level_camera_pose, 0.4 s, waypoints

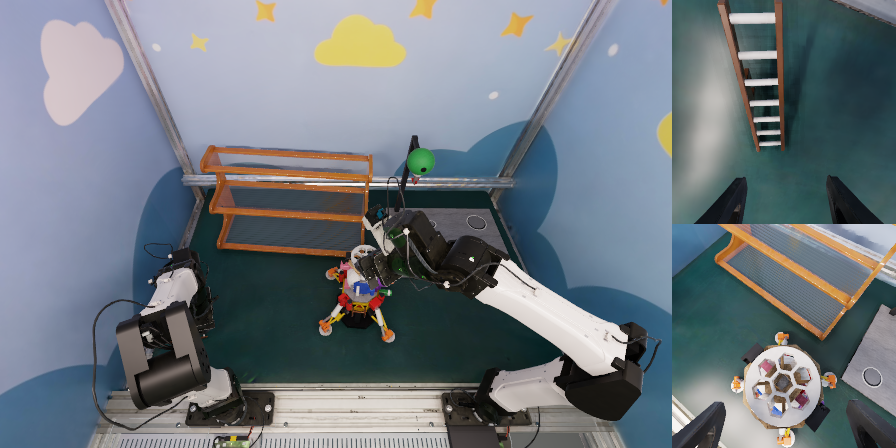R 99 578 388, -40 71 57, 81 -1 58, 88. L -345 827 338, -16 99 -2, -33 -4 94, 59. Camera 882, 2 77 64, 100 -2 0
R525644347460571557581499558088 L414707334484599498467496594059

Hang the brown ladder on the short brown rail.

R525645347460572556581499559089 L414708332482598494466500594060
